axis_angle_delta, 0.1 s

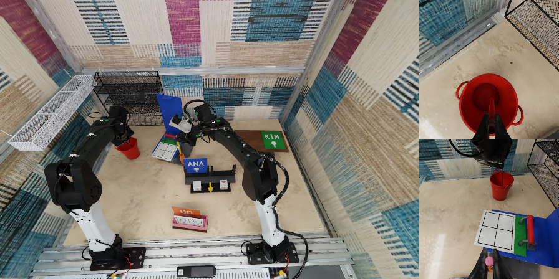R 425 82 222, 8 88 -48, 100 -9 -1, 8. L 493 378 160, 47 37 -80, 75 -65 13, 8. Camera -66 -59 784, 65 -1 -76, -3 -100 -1

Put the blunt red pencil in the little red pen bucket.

right position: 0.0 -0.2 0.6; rotation: -0.03 -0.96 -0.29 0.9; gripper: 0.0
left position: 0.8 -0.2 -0.8; rotation: 0.20 -0.98 0.00 3.7; gripper: 0.0
